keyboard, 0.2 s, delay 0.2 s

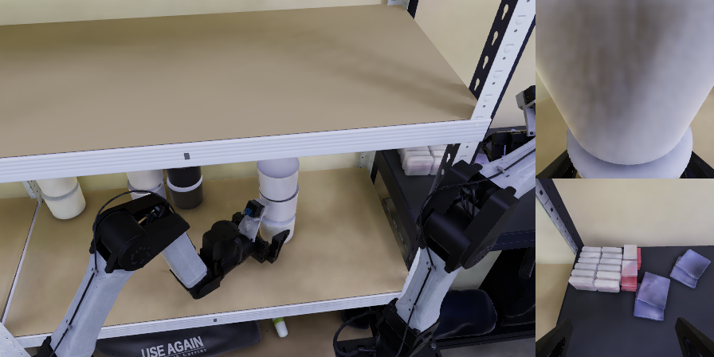R 489 581 691, -11 54 83, 99 1 13, 95. L 9 832 683, 64 16 75, 76 1 -65, 87. Camera 880, 0 70 71, 100 0 0

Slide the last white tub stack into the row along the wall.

L> a16 r1 s5 q4 x11
